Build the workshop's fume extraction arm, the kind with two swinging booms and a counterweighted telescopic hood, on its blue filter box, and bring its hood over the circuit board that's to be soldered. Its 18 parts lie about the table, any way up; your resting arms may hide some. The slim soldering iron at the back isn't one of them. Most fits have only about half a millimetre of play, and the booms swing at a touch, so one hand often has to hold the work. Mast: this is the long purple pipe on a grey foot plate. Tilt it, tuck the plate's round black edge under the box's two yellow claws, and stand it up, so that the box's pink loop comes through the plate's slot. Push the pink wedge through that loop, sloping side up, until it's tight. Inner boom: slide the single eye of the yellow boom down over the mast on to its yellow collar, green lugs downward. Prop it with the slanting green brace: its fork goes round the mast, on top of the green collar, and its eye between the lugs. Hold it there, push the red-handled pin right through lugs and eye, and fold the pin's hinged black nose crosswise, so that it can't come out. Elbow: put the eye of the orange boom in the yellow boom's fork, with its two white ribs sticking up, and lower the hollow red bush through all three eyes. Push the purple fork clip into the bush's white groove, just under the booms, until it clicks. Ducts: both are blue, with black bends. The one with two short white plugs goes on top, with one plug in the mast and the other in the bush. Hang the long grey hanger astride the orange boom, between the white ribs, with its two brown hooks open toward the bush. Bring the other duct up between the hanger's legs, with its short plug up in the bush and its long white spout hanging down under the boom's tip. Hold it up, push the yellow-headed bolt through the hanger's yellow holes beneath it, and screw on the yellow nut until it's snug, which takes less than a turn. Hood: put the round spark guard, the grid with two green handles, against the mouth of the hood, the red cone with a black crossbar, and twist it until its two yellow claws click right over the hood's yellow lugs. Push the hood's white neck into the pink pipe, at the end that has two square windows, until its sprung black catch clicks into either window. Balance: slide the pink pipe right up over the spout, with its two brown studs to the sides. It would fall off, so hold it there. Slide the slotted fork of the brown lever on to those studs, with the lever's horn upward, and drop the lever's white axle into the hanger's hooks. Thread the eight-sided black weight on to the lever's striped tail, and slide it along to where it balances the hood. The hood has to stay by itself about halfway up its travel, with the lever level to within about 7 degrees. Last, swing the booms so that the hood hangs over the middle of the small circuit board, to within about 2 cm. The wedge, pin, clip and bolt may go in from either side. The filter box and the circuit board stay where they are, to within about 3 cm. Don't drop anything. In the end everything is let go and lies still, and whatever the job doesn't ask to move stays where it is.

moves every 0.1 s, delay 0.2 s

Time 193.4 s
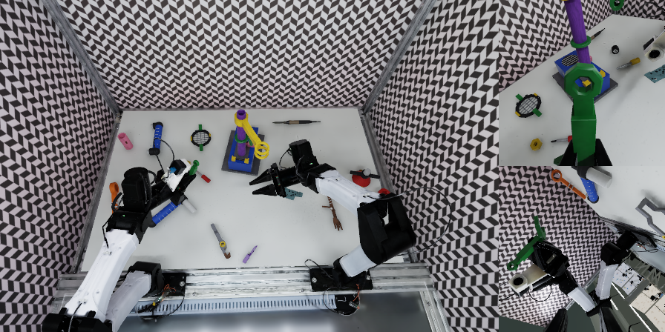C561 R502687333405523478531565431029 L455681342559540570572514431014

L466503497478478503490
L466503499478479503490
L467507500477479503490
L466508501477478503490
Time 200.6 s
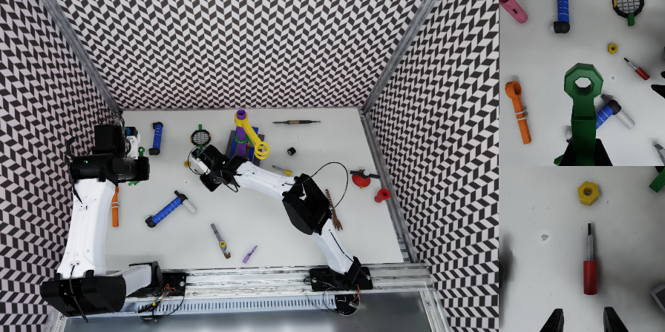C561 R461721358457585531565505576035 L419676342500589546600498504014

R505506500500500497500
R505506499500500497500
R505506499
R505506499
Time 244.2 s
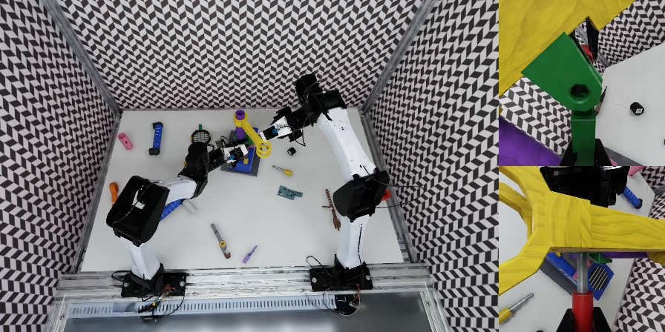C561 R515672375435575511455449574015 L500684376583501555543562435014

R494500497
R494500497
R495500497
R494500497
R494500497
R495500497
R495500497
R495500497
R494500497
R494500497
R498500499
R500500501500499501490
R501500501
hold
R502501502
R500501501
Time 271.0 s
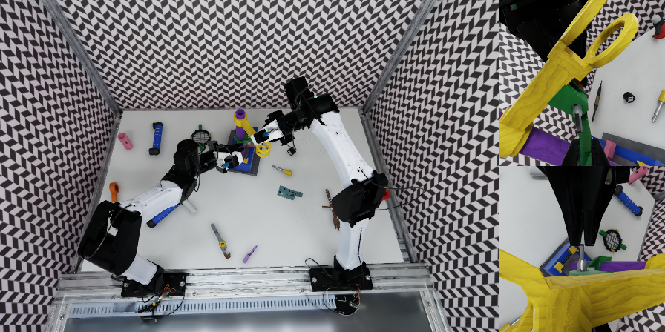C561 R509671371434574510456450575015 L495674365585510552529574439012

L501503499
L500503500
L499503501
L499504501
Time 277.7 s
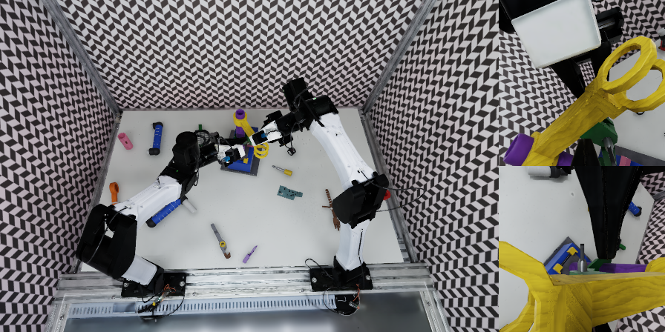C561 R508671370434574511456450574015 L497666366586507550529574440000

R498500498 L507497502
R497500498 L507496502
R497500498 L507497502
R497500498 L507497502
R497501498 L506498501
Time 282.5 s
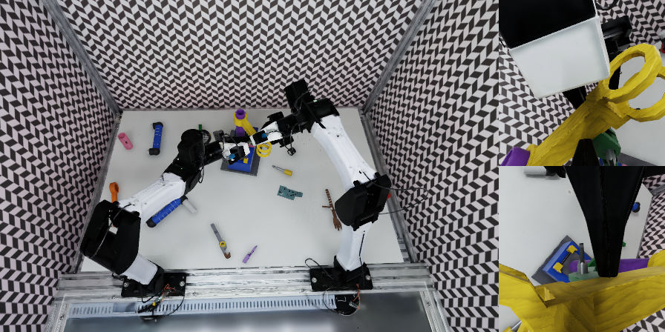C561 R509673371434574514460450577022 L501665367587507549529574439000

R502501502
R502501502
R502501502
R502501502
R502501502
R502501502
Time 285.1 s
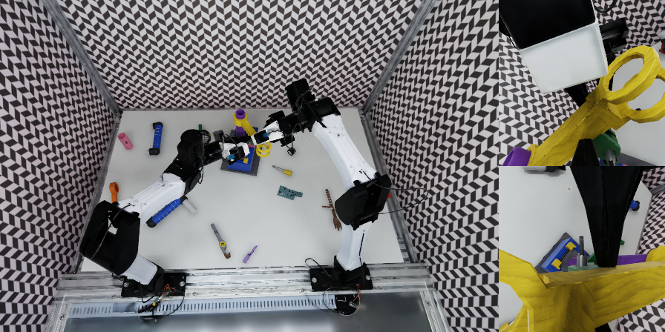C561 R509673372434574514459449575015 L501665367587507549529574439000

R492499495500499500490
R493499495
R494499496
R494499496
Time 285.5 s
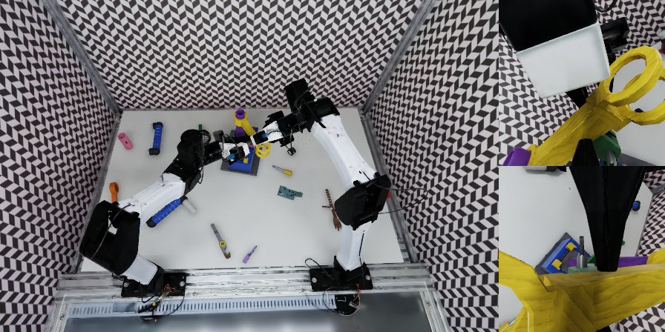C561 R509673371435574514458449575015 L500665367587507549529574439000

R494499496
R494499496
R494499496
R495499497
R496499497
R497500498
R498499498
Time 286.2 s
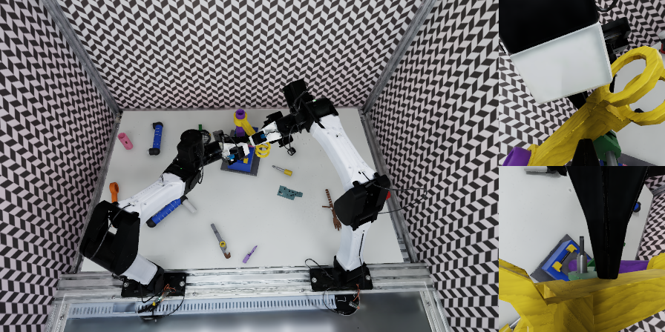C561 R508673371435575514458449575015 L500665367587507549528574439000

R498500498
R498500498
R498500498
R498500498
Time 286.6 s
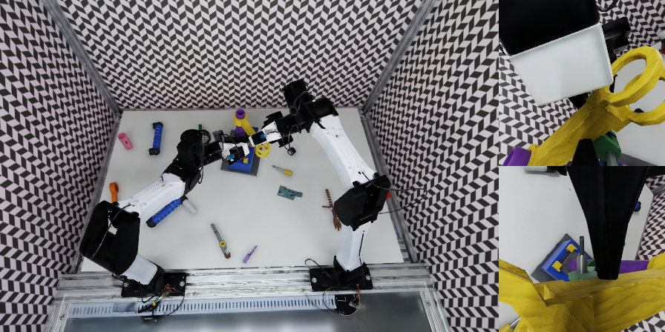C561 R508672371435575514458449575015 L500665367587507549528574439000

R498500498
R498500498
R498500498
R498500499
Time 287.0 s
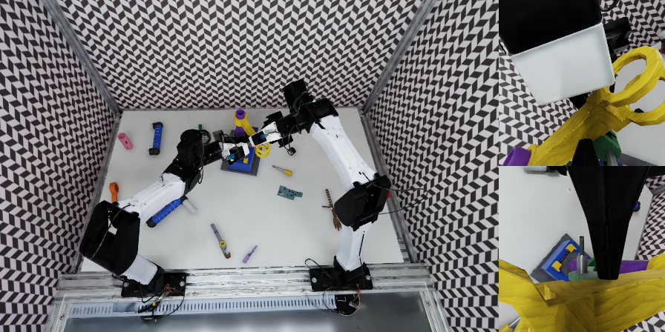C561 R508672371435575515458449575015 L500665367587507549528574439000

R498500499
R498500499 L496500497
R498500499 L491501495
L491505492
L492507491
R502501499 L497509490
L500507491
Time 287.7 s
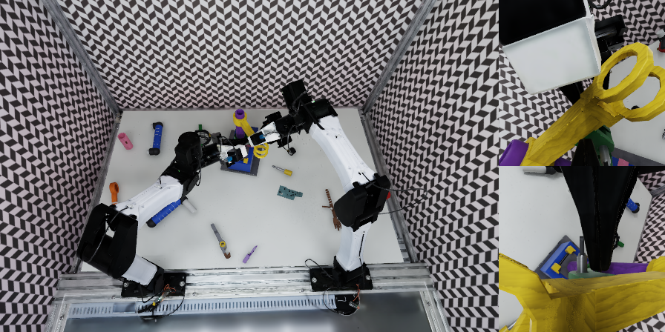C561 R507672370435574515458448575015 L499667365586508550529573438000

L499505495
L497508500
L496511501
L496513501
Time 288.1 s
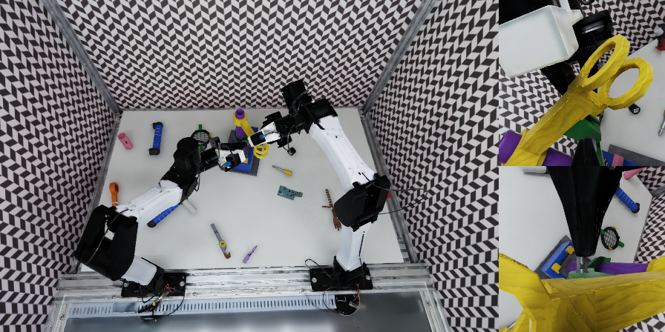C561 R507672370435574515458449575015 L497669364586507550530574440000

L497516503
L498517504
L501518506
L502519507498502502500
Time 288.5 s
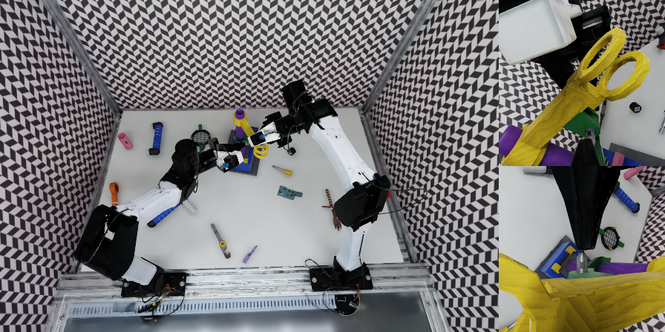C561 R507672370435574515458449575015 L496670364586506551530575441000

L506518506498502502500
L509516505498502502500
L509514504497502501500
L506513504497502501500
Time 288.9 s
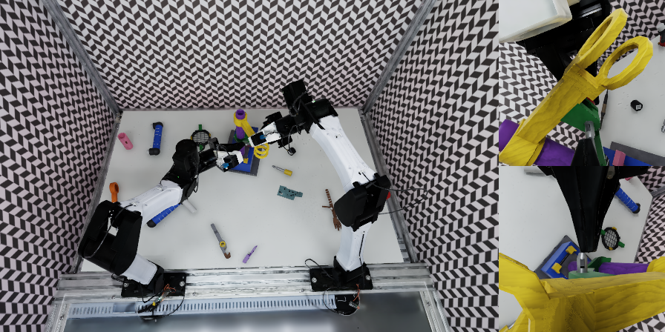C561 R507672370435574514458449575015 L496672366586505551530575442000

L506513504496502502500
L506513504496502502500
L503513503496501502500
L500513502496501502500
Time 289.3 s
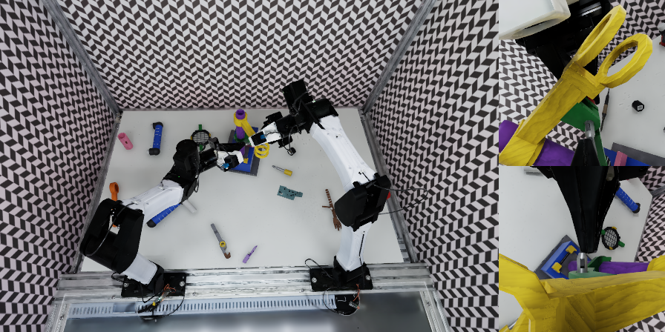C561 R508673370435574514458449575015 L496672366586504551530576442000

L497513501496501502500
L495513499496501502500
L494513497496501502500
L494513496496501502500
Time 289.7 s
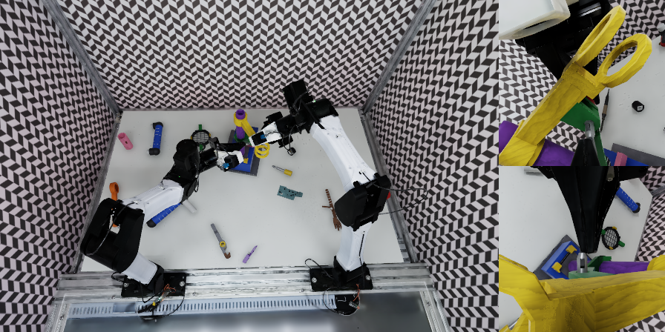C561 R508673370434574514458449575015 L496672366586504550530576442000

L495512496496501502500
L498509495497502502500
L499508494497502501500
L499508494497502501500
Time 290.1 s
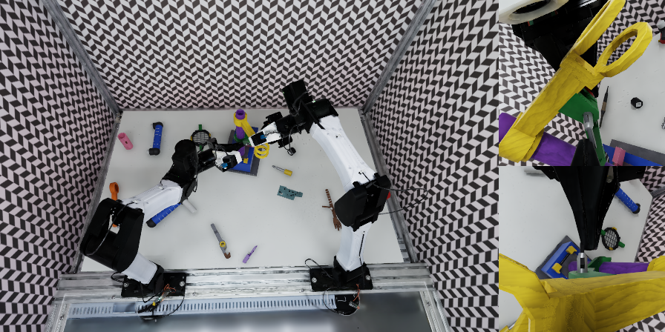C561 R508673370434574514458449575015 L495673366586505551530575442000

L499507495497502501500
L500506494497502501500
L501504495498502501500
L500498498
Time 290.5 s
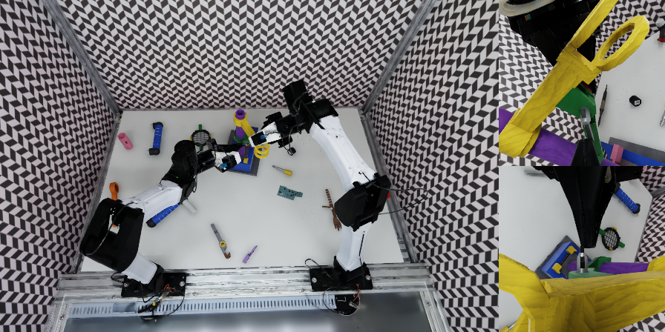C561 R507673370434574514458449575015 L494675366586507551530575440000

L499492501
L499491502503499499500
L500492502503499499500
L500494502
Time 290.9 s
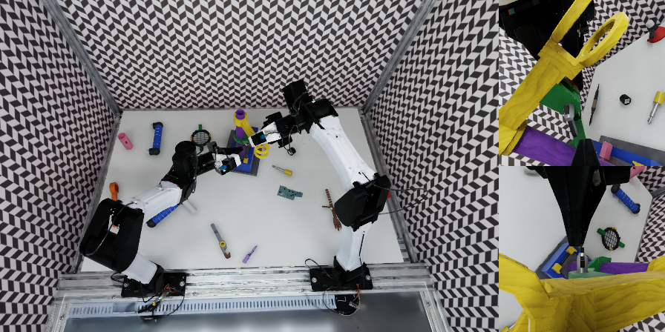C561 R507673370434574514458449575015 L494677365587509549527573437000

L500495502
L500495503
L500495503
L499495503
L500496503
L500497502
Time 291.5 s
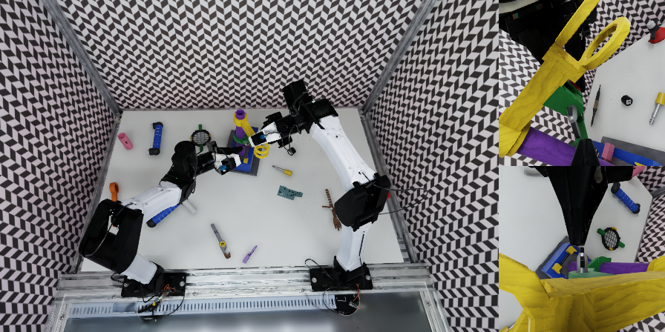C561 R507673370434574514458449575015 L494676364587509549528573438000

L500497502
L500498502
hold
hold
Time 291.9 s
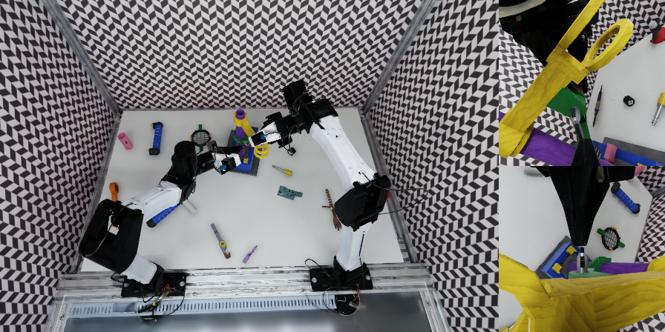C561 R507673370434574514458449575015 L494675365587508549528574439000

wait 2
L504501500
L507500499
L507501499
L508503500
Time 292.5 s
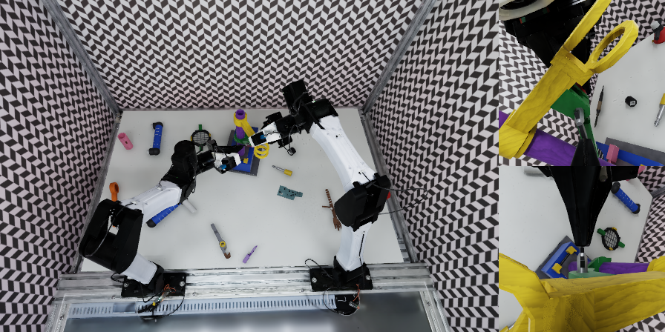C561 R507673370434574514458449575015 L494675365586507550529575440000

L508504503
L508505503
L509508504
L510512504497501501500
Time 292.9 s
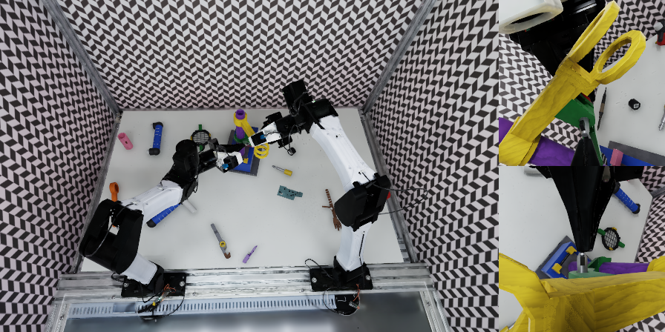C561 R507673370434574514458449575015 L496673365586506550529575441000

L510512504497501501500
L509511503497501501500
R498500499 L508511503497501501500
R497500499 L507511502497501501500
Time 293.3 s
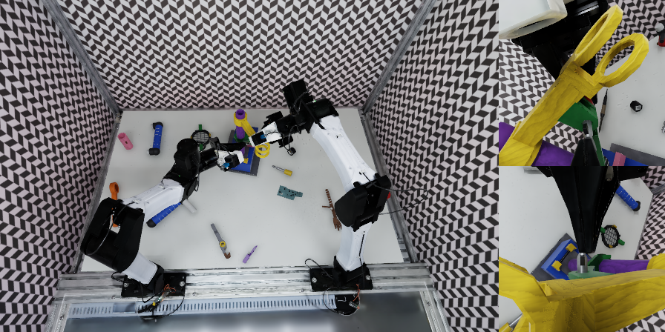C561 R508672371435575515458449575015 L497672366587505550529576441000

R497500499 L507511502497501501500
R497500498 L507511502497501501500
R496500498 L506511502496500501500
R496500498 L506511501496500501500
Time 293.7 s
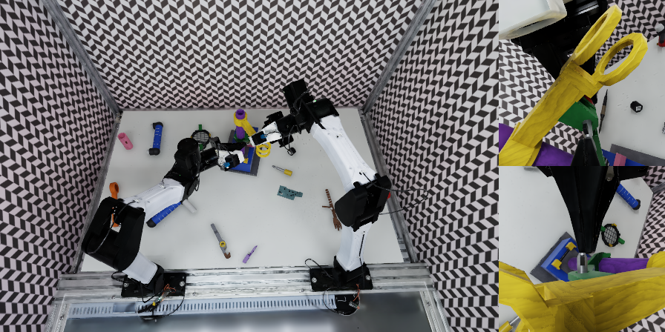C561 R508672371436575516458449575015 L497672366587505549529576441000

R496500498 L506511501496500501500
R496500498 L505511501496500501500
R496500498 L505511501496500501500
R496500498 L506511501496500501500
R496500498 L506511501496500501500
R496500498 L505511501496500501500
R496500498 L505511501496500501500
R496500498 L505511501496500501500
R496500498 L505511501496500501500
R496500498 L505511501496500501500
R496500498 L501511500496500501500
R496500498 L497512499496500501500
R496500498 L494512498496499501500
R496500498 L491512496496499501500
R496500498 L491512496496500501500
R497500498 L493512495496500502500
R498500499 L498514496496500502500
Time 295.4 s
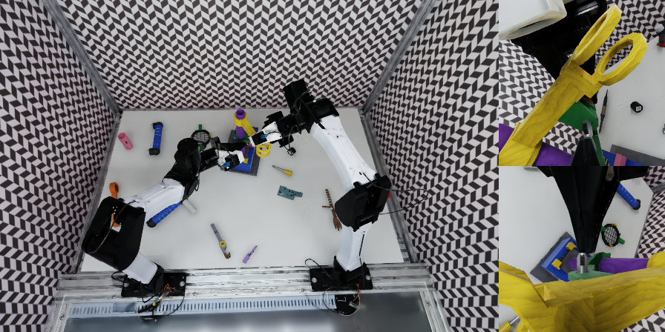C561 R508672371436575515458449575015 L497672366587505549529576442000

L501515498496500502500
L500515498496500502500
L501516501496499502500
L504516502496499502500
L506517504496499502500
L508518505496499502500
L508518505496499502500
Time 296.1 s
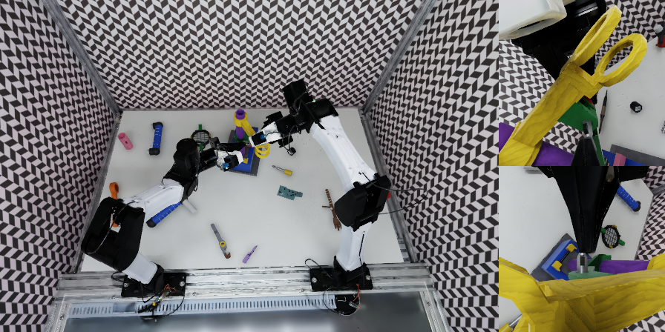C561 R508672371435575515458449575015 L497672366587505549529576442000

R498500499 L507518504495499502500
R497500498 L506518503495499502500
R497500498 L506518503494499502500
R497500498 L506518503494499502500
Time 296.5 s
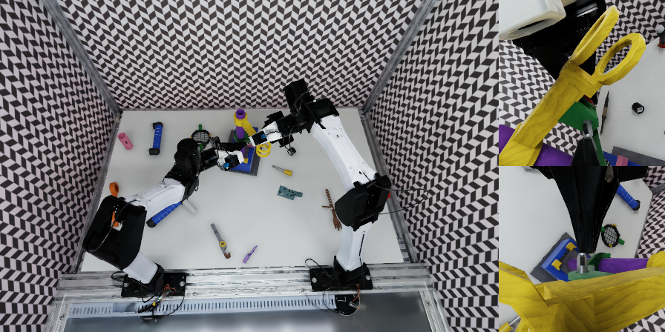C561 R509672371435575515458449575015 L497672366587503549529576442000

R497500498 L506518503494499502500
R497500498 L506518503494499502500
R497500498 L505518503494499502500
R497500498 L506518503494499502500
R497500498 L506518503494499502500
R497500498 L505518503494499502500
R497500498 L505518503494499502500
R497500498 L505518503494499502500
R497500498 L506518503494499502500
R497500498 L506518503494499502500
R497500498 L501516501494499502500
R497500498 L496514500494499502500
R496500498 L496514500494499502500
R496500498 L493512498494499503500
R497500498 L490511496494498503500
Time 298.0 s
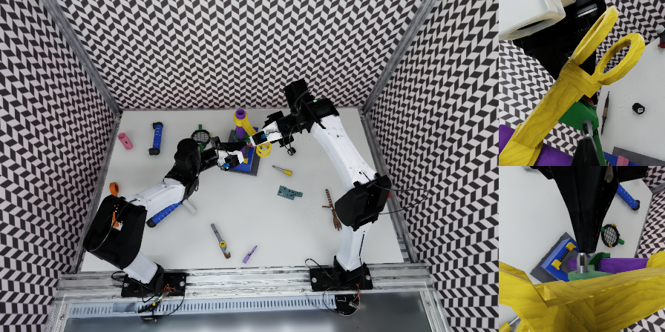C561 R509672371435575515458449575015 L497672367587503548529577443000

R497500498 L489509495494498502500
R498500499 L488508494495499502500
L488507494496499502500
L488506493496499502500
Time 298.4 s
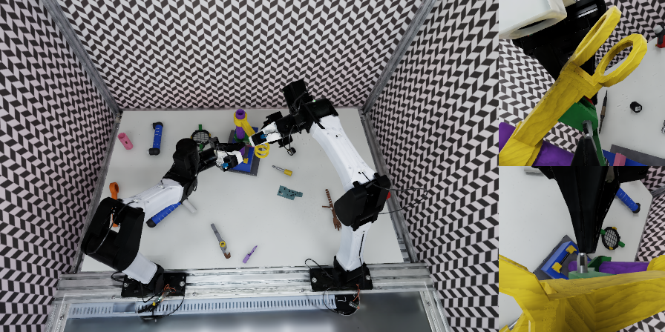C561 R507673370434574514458449575015 L496672366587505548528576441000

R502500501 L488506493496499502500
R502500501 L490508493496500502500
R502500501 L492511494496500502500
R502500501 L493513495496500502500
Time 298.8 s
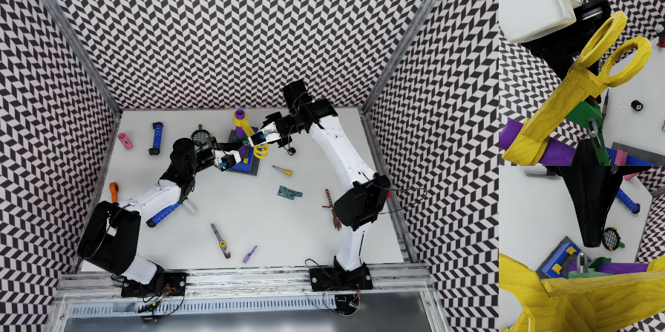C561 R507672370434574514458449575015 L495671365587505549529576442000

R502500501 L494512494496500502500
R502500501 L494511494496500501500
R502500501 L495509495497501501500
L497504497
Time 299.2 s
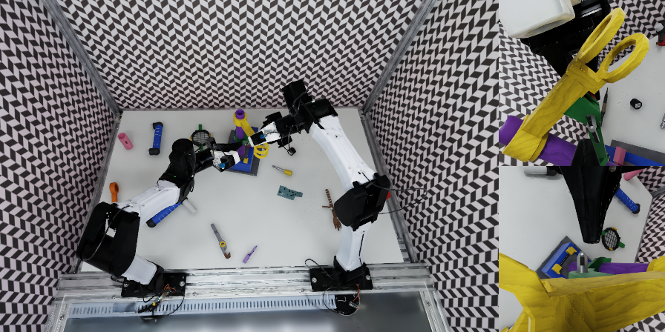C561 R507672370434574514458449575015 L494672365586506550529575441000

L499501498
R502500501
hold
hold
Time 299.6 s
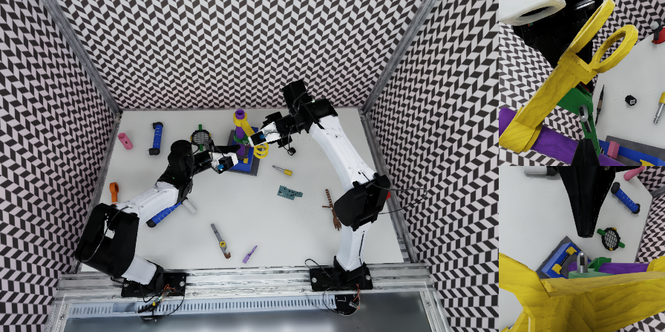C561 R507672370434574514458449575015 L492673364587507549528574439000

hold
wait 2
R501500501500500499514
R501500501500500499514
R501500502500500499512
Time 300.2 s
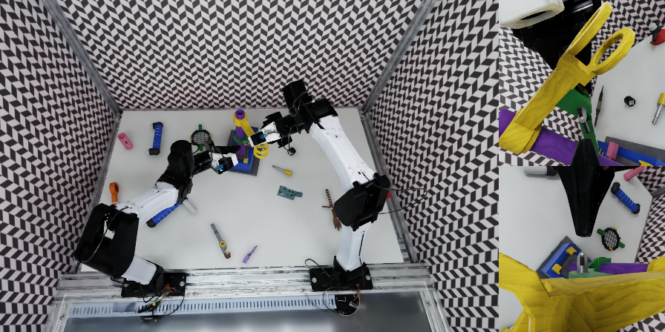C561 R507672370434574514458449575016 L493673364587507549528574439000

R507500508502503498500
R510500512502505498500
R509500510502505498500
R508500509502504498500
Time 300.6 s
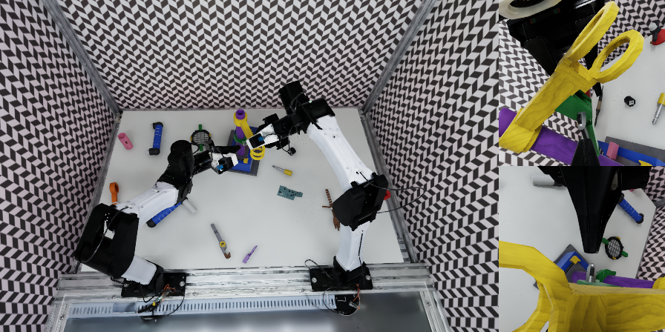C561 R505672367433574509455450574028 L493673364587507549528574439000

R507500509502504498500
R505500507502503499500
R502499505
R500500502
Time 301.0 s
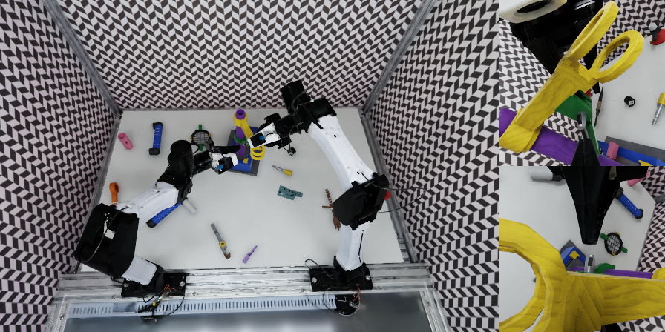C561 R506672369434574511456450575028 L493673364587507549528574439000

hold
hold
hold
hold
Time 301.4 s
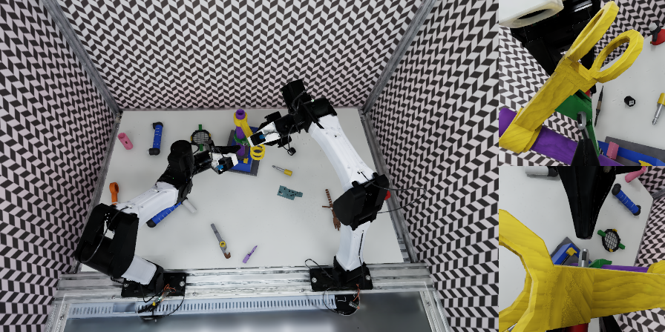C561 R507672370434574513457449575028 L493673364587507549528574439000

R500501498
R500501498
R500500498
hold
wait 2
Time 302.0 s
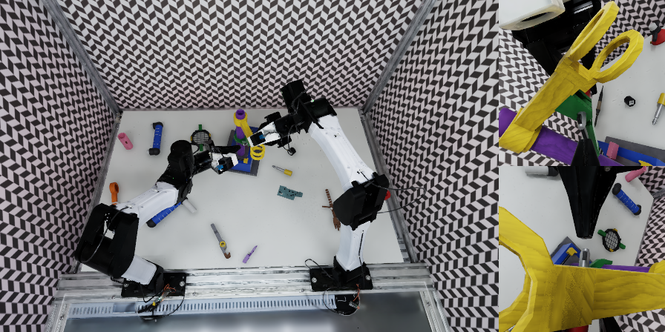C561 R507673370434574513457449575028 L493673364587507549528574439000

R501497497 L493501497499499500500
R502495496 L487502494498498500500
R505491495 L474506493492492500500
R507488494 L465508493487487499500
R508484493 L459513494482483499500
R508479492 L457519496479481500500
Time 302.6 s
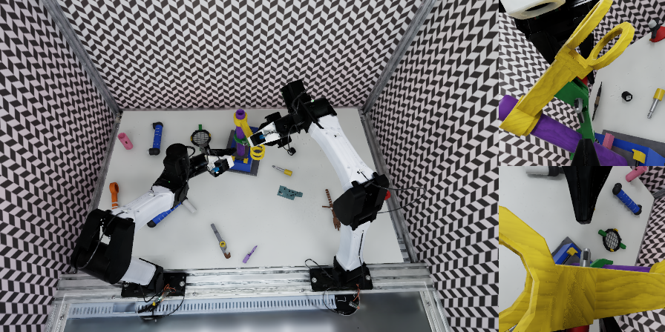C561 R507673370435575513457450575028 L488675361585509552531572438000

R505480493 L470519500483486500500
R507481491501501501500 L469522500482486501536
R510481490501503502500 L465525499480485501536
R509481491502503502500 L471521499483487501523
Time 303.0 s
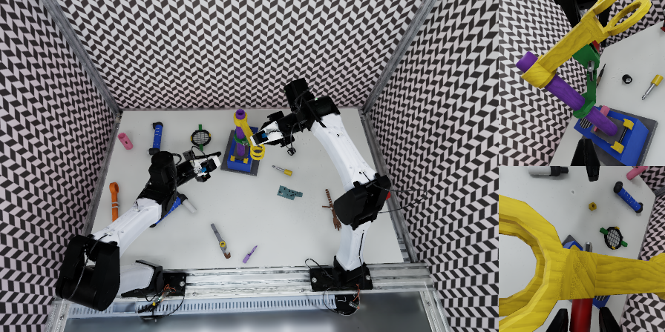C561 R509671369435575512458451576028 L476676359576515563542562434007

R518486489501509504500 L469520497483486501500
R525493490499514506500 L466524497481485501500
R522496493499513505500 L470523497483487501500
R524492497502516507500 L468523496482486501500
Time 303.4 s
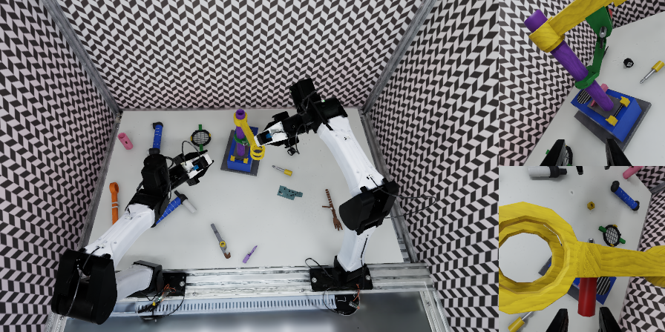C561 R513669366435575515462451579028 L467680358568524570552552432036

R525494497502518508500 L466525494480485500500
R520496496501515507500 L471522495483488501500
R524493499503517507534 L468523494482487501500
R526495499503519508534 L466525492481486501500
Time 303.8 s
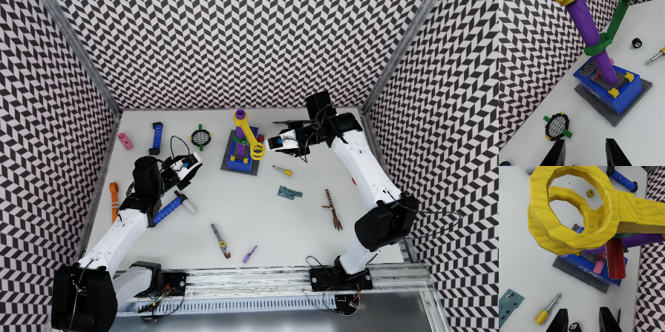C561 R522672362435573523478454586028 L456684357557534575562542434036

R522498498502516506518 L471519494484488501500
R527496498502518506500 L469517493484487500500
R529496499503520507500 L467517493483485500500
R524499498501516505500 L472511495487488500500
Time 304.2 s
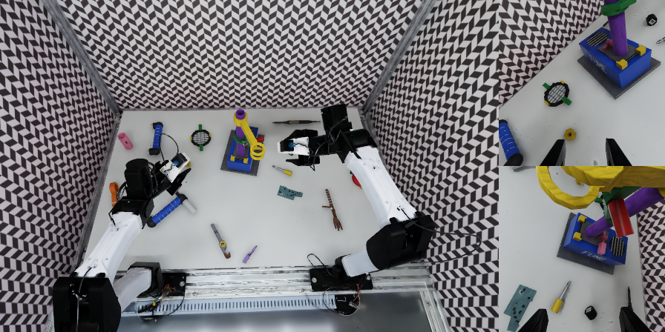C561 R531673360436570533495454589061 L447691355547545575571531437036

R527498499501518506500 L470508495486487500500
R529498500502520506500 L467508494485486500500
R524501498501516505500 L473504496488488501500
R528500498501518505500 L470508494486487501500
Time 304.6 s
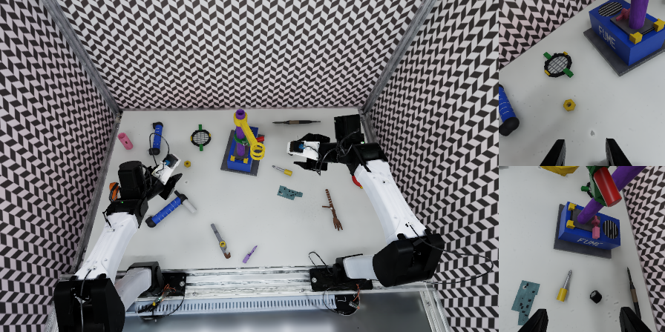C561 R539675358439567543513456589061 L437696352538556574579521443036

R530499499502520506500 L467512492483486500500
R539506496500524507500 L458515492480482500500
R541506495500525507500 L456518491478482500500
R528500500502518505500 L471515492483488500500
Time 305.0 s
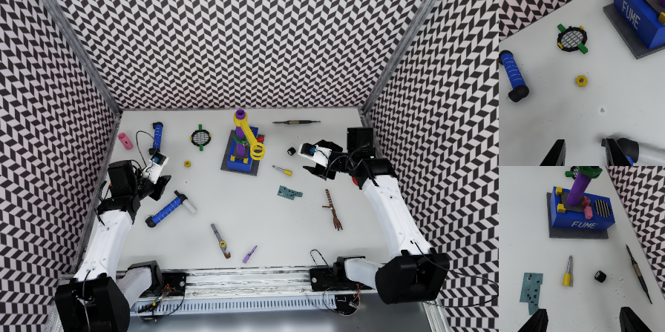C561 R549678355445565552533460585061 L427698350527565571587514454036

R527501500502518505500 L471515490483488500500
R531503499502519506500 L468515490482487500500
R527502499501516504500 L472511493485489500500
R529502499501518504500 L470512493484488500500
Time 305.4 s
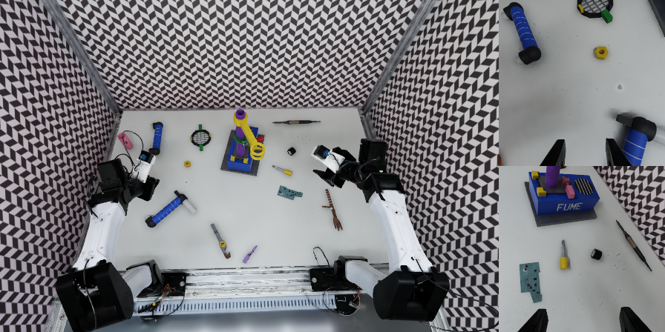C561 R558681353453564561552464578061 L416703347518576563594506466036

R531503499501519505500 L468514490482487500500
R526505498501516504500 L472511492485489500500
R529505498501517504500 L470513491484488500500
R531506498502519504500 L468515489482487499500
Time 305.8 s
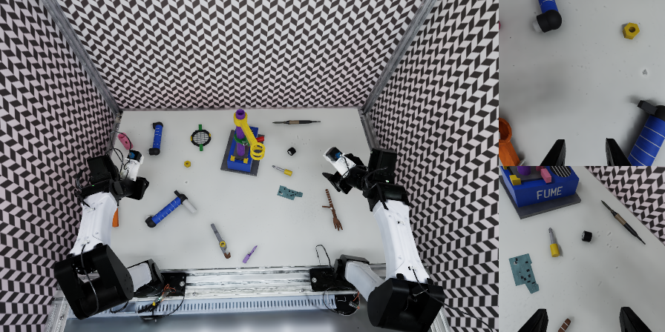C561 R566684351460563567566469569061 L408706346512583555597502477036

R527504498502516503500 L472512491485489499500
R530506497501518504500 L469514490484487499500
R533506497501519504500 L468515488482487499500
R529505498501516503500 L473512491484489499500
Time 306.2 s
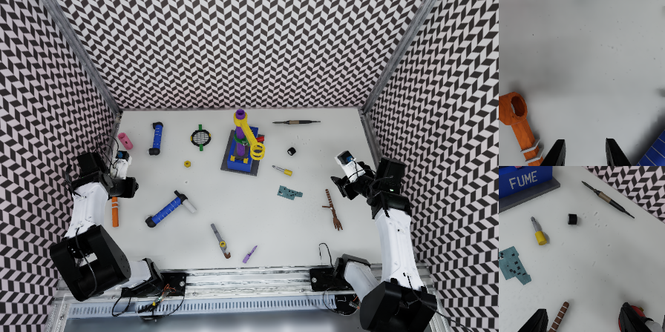C561 R576689349471563572580475555061 L397711344505590543600498492036

R530507496501517503500 L470514489483488499500
R533508496502519504500 L469515485481486499500
R529506497502516502500 L474512487484489499500
R531508496501517503500 L472512486482487499500
